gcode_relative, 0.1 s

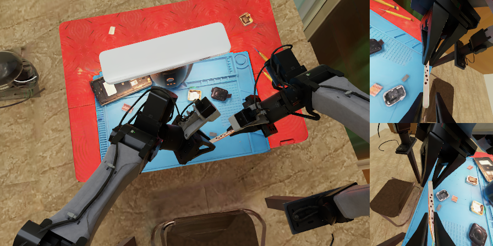R 249 -117 97, -14 81 -57, 99 17 0, 11. L 234 -48 99, -23 -76 -61, -85 -15 50, 23. Camera 140 37 817, 22 -6 -97, -27 -96 0

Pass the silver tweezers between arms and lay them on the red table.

T1 G91 G1 X-2.6 Y-4.8 Z0.3 A-0.1 B0.9 C0.2 S0.0
T2 G91 G1 X2.8 Y5.5 Z5.3 A-0.2 B-0.5 C0.0 S23.2
